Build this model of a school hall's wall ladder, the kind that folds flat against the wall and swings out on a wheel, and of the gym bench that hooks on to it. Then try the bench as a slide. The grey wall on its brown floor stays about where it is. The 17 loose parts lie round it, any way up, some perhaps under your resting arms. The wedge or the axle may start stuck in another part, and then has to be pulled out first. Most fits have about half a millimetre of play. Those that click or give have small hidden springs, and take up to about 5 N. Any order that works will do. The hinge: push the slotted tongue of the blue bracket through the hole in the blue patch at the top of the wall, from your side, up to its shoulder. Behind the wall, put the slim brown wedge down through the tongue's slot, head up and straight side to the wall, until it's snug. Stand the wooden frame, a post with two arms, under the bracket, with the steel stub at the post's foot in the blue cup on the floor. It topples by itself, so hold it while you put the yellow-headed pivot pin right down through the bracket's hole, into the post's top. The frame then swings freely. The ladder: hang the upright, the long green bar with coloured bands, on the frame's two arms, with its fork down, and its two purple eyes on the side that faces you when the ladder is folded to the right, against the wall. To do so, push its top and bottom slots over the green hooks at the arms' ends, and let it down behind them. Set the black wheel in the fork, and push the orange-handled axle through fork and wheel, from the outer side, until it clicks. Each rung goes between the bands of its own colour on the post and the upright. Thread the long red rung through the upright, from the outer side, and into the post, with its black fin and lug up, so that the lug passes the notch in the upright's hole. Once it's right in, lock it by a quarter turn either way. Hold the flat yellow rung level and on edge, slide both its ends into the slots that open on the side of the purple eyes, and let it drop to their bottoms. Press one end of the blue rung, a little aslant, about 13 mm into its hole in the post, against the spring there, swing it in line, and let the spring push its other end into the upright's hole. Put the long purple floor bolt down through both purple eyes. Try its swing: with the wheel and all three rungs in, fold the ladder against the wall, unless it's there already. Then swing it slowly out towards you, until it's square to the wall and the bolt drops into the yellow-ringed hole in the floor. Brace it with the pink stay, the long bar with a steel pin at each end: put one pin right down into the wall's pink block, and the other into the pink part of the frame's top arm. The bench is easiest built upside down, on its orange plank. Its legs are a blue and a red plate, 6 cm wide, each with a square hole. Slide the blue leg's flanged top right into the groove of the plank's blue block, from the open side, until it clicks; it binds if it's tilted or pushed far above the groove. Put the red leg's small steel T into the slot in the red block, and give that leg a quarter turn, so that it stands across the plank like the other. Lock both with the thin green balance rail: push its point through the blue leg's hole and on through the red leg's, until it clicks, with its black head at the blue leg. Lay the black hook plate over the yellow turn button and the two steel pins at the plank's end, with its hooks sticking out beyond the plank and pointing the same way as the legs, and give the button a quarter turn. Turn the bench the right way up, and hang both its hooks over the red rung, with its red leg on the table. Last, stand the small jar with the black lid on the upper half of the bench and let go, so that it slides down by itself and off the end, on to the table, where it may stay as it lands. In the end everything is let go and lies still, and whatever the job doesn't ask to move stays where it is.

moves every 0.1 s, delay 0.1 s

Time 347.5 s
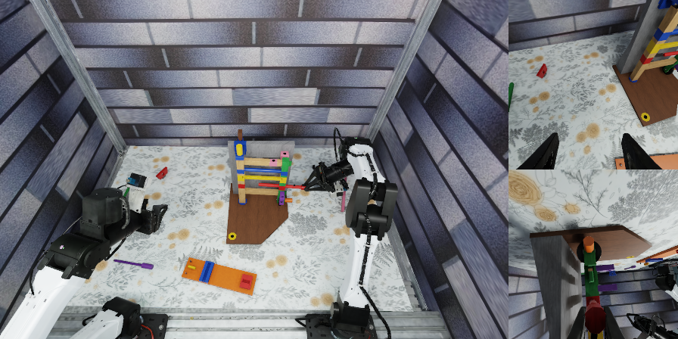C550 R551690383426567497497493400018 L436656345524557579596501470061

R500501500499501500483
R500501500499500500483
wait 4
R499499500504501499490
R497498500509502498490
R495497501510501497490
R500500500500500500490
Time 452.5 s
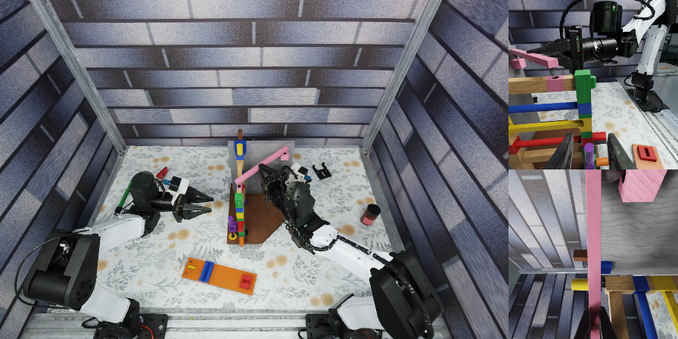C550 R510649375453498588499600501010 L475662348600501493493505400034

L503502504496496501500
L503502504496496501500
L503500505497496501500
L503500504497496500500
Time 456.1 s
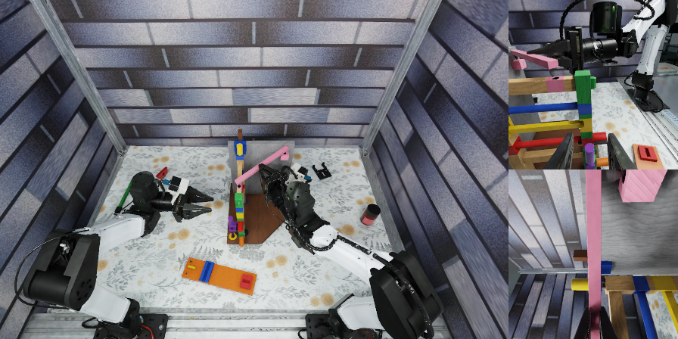C550 R510649375453498588499600501010 L475662348600501493493505400034

L503502505496496501500
L503500505497496501500
L503500505497496501500
L503500505497495500500
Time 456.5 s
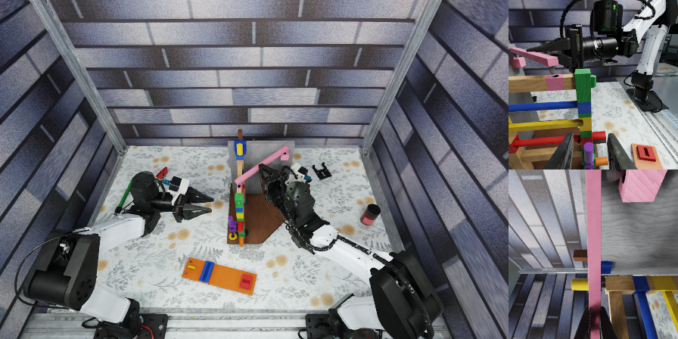C550 R510649375453498588499600501010 L475663348600501493493503400034

L503499505497495500500
L503499505498496500500
L503500504496496501500
L503501504496496501500
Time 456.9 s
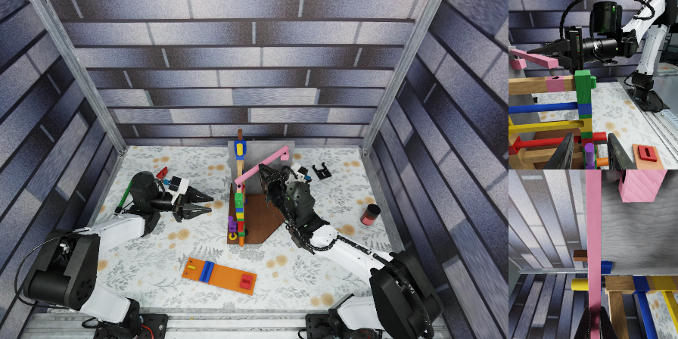C550 R510649375453498588499600501010 L475662348600501493493505400034

L503501504496496501500
L503500504497496500500
L503499505497496500500
L503500505497496500500
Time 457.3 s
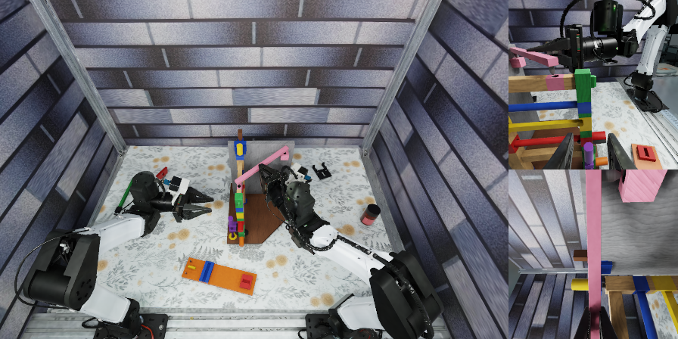C550 R510649375453498588499600501010 L475663348600501493493504400034

L503501505496496501500
L503502505496496501500
L503502505496496501500
L503501505497496501500
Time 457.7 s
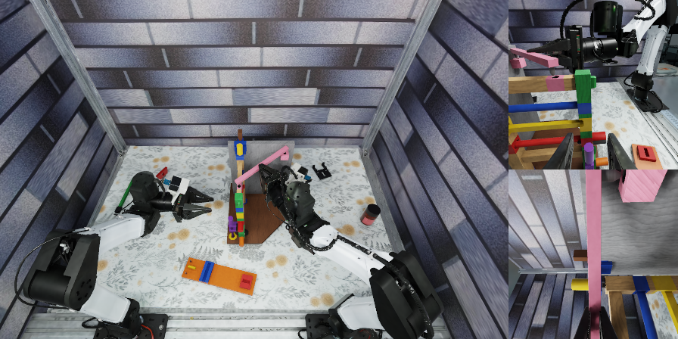C550 R510649375453498588499600501010 L475663348600501493493504400034

L503500505497496500500
L503500505497495500500
L503500505497495500500
L503501505496496501500
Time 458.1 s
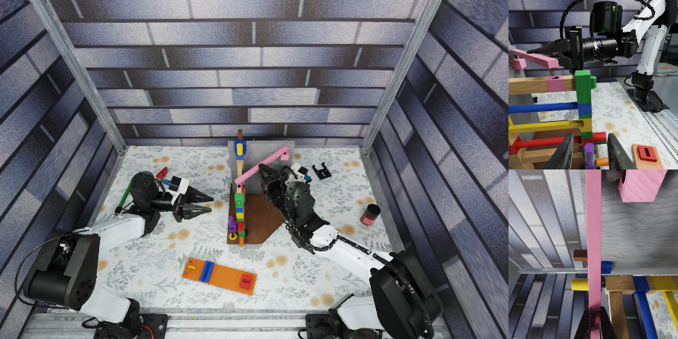C550 R510649375453498588499600501010 L475662348600501493493505400034

L503502504496496501500
L503502504495496501500
L503501504496496501500
L503501504497496501500
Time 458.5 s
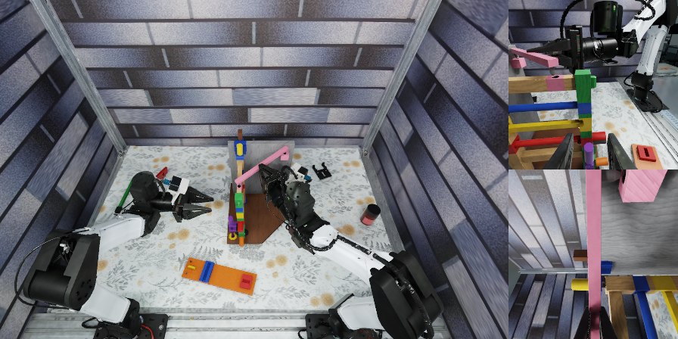C550 R510649375453498588499600501010 L475663348600501493493503400034

L503500504497496500500
L503499505497496500500
L503499505498496500500
L503501505497496501500
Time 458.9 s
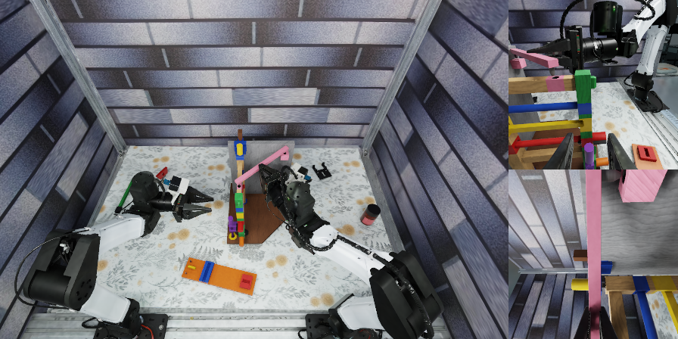C550 R510649375453498588499600501010 L475662348600501493493505400033

L503502504496496501500
L503501505496496501500
L503500505497496501500
L503500505497496500500
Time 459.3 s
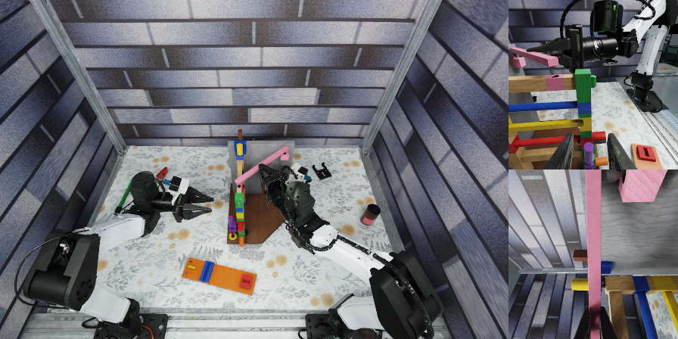C550 R510649375453498588499600501010 L475663348600501493493503400033

L503499505497495500500
L503499505498495500500
L503501505497496501500
L503502504496496501500
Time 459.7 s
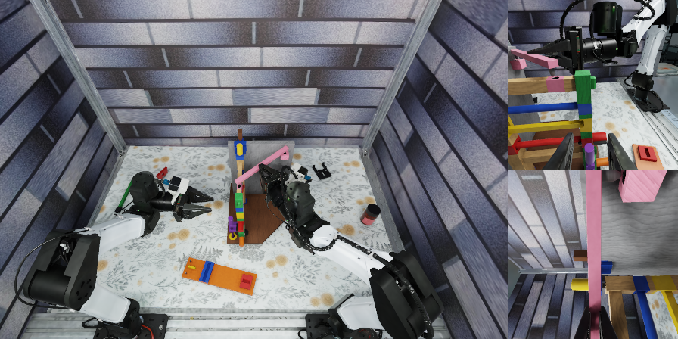C550 R510649375453498588499600501010 L475662348600501493493505400033

L503501504496496501500
L503500504497496501500
L503500504497496500500
L503499505497496500500
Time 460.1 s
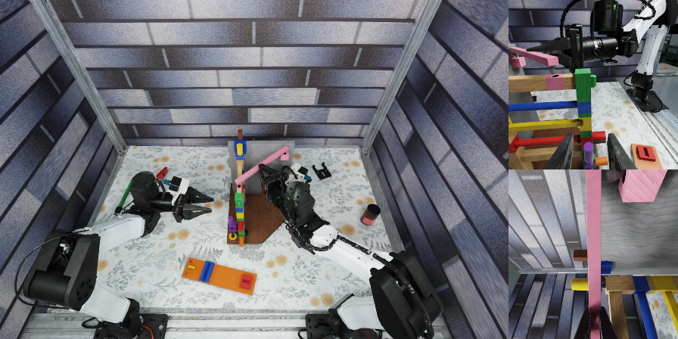C550 R510649375453498588499600501010 L475663348600501493493503400033

L503499505498496500500
L503501505496496501500
L503501505496496501500
L503501505496496501500
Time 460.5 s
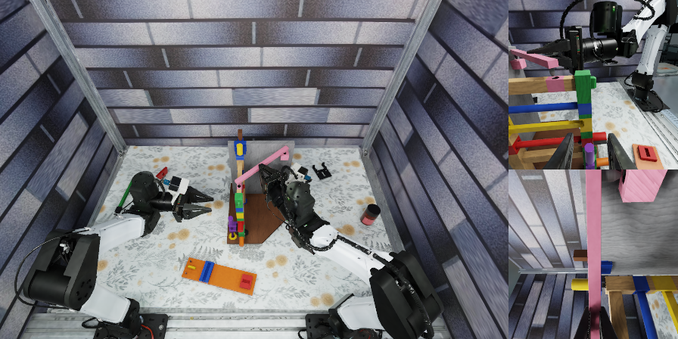C550 R510649375453498588499600501010 L475663348600501493493504400033

L503500505497496501500
L503500505497496500500
L503499505497495500500
L503499505498495500500
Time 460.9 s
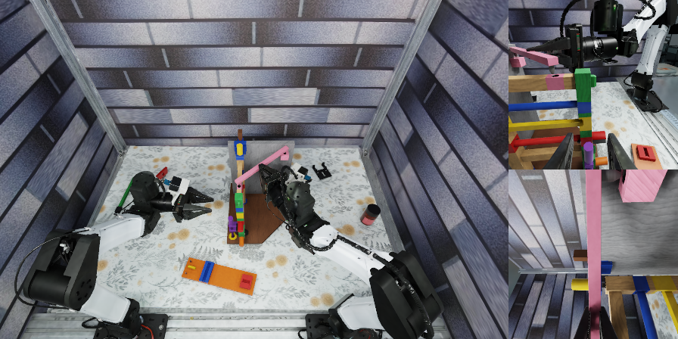C550 R510649375453498588499600501010 L475663348600501493493504400033

L503501505497496501500
L503501504496496501500
L503501504496496501500
L503500504497496500500
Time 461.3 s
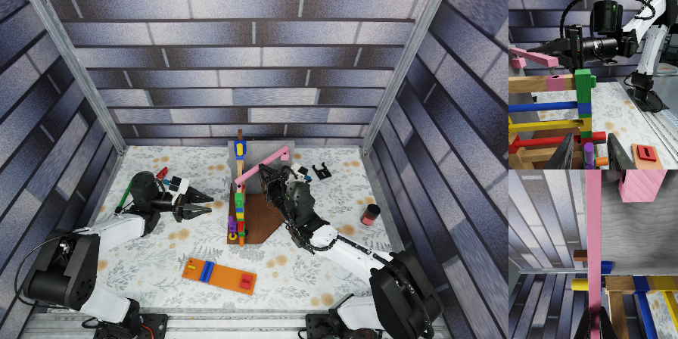C550 R510649375453498588499600501010 L475663348600501493493503400033

L503500504497496500500
L503500504497496500500
L503501504496496501500
L503502504496496501500
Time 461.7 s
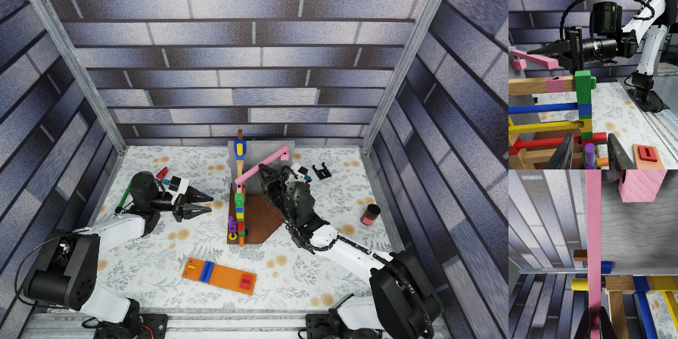C550 R510649375453498588499600501010 L475662348600501493493505400033

L503502504496496501500
L503501504496496501500
L503500505497496501500
L503500505497496500500
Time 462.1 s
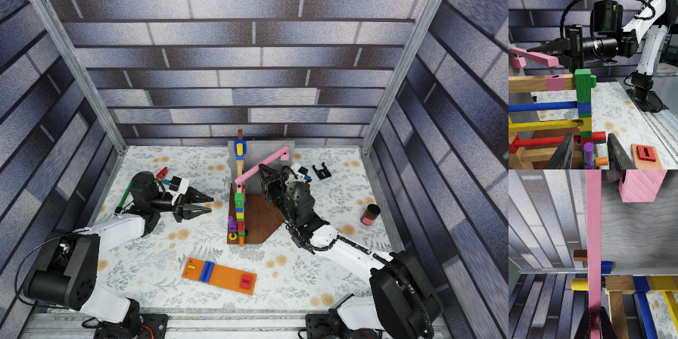C550 R510649375453498588499600501010 L475663348600501493493503400033

L503499505497496500500
L503499505498496500500
L503501505497496501500
L503501505496495501500
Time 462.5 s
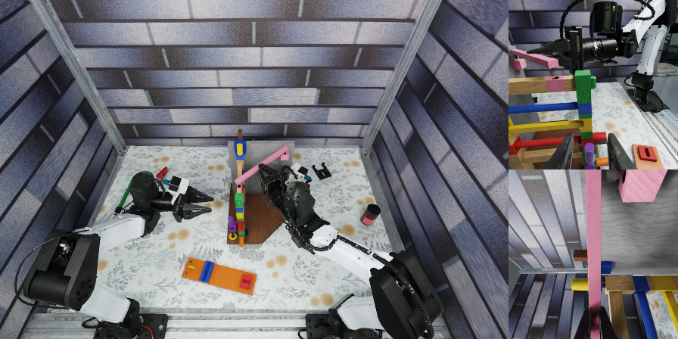C550 R510649375453498588499600501010 L475662348600501493493505400033

L503501505496495501500
L503500505497496501500
L503500504497496500500
L503499504497496500500
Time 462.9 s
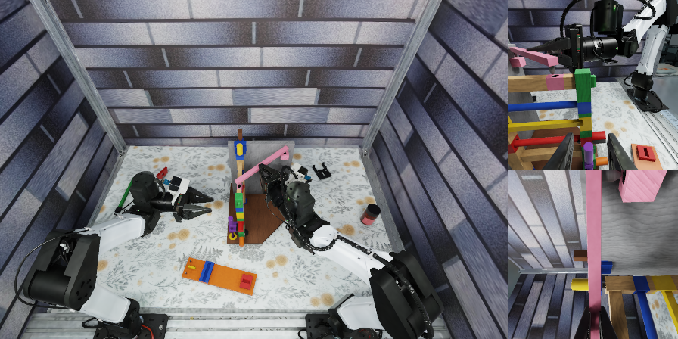C550 R510649375453498588499600501010 L475663348600501493493503400033

L503499505498496500500
L503501504497496501500
L503501504496496501500
L503501504496496501500
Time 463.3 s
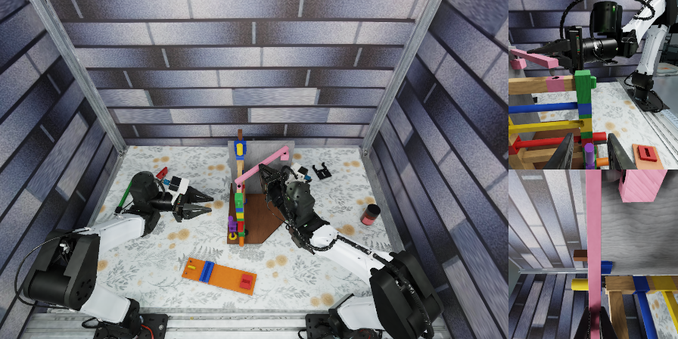C550 R510649375453498588499600501010 L475663348600501493493504400033

L503500505497496500500
L503500505497496500500
L503500505497496500500
L503501505496496501500
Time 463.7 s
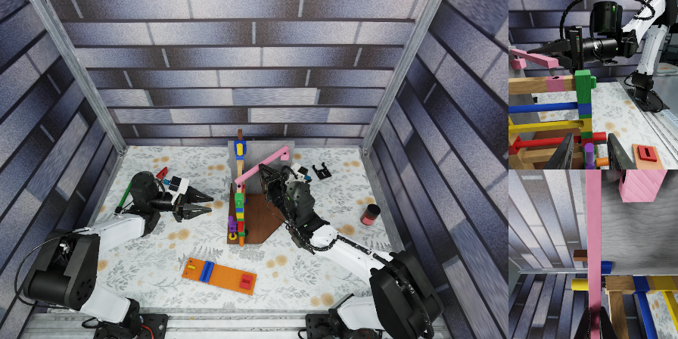C550 R510649375453498588499600501010 L475662348600501493493505400033

L503502505496496501500
L503502505496496501500
L503501505496495501500
L503500505497495501500
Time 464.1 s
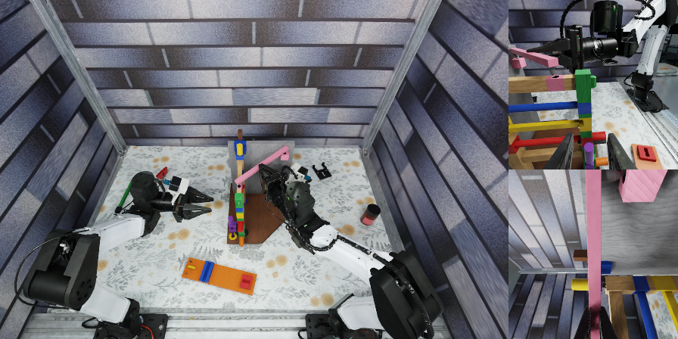C550 R510649375453498588499600501010 L475663348600501493493504400033

L503500505497496500500
L503500504497496500500
L503499504498496500500
L503501504496496501500
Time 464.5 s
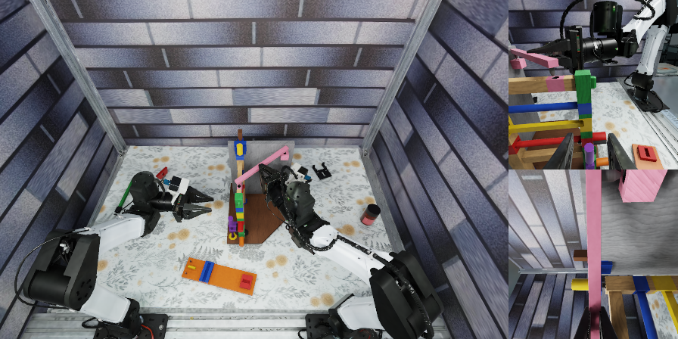C550 R510649375453498588499600501010 L475662348600501493493505400033

L503502504496496501500
L503502504496496501500
L503501504497496501500
L503500504497496500500
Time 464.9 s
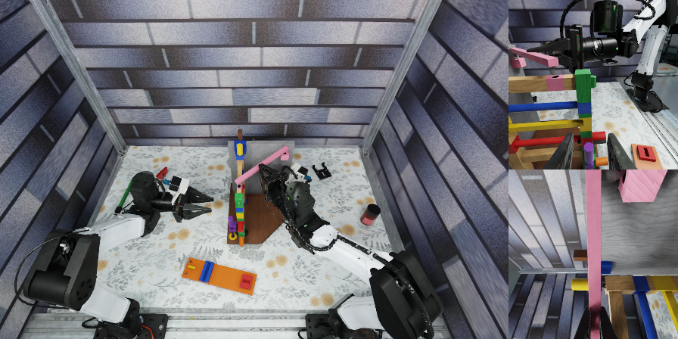C550 R510649375453498588499600501010 L475663348600501493493504400033

L503500505497496500500
L503499505497496500500
L503501505496496501500
L503502505496496501500
